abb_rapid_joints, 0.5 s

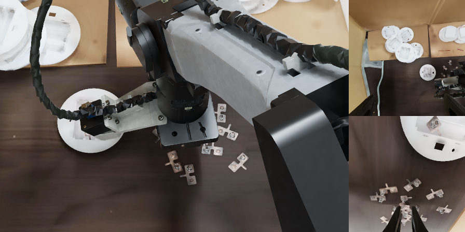R joints 27 99 60 -51 0 -72, 255 -17 37, -1 0 -100, 99 16 -1, 16. L joints 12 77 99 -83 5 12, 279 197 324, 50 2 -87, 0 -100 -3, 93. Camera -1 -1 712, 38 -1 -93, 0 -100 1
T_ROB_R: MoveAbsJ [27.4,99.4,59.8,-51.1,-0.4,-72.3], vmax, fine, tool0;
T_ROB_R: g_MoveTo 16.3;
T_ROB_L: MoveAbsJ [12.4,76.6,98.8,-82.7,5.0,11.8], vmax, fine, tool0;
T_ROB_L: g_MoveTo 93.2;

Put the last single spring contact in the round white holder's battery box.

T_ROB_R: MoveAbsJ [27.1,97.8,58.4,-51.2,-0.4,-76.2], vmax, fine, tool0;
T_ROB_R: g_MoveTo 15.8;
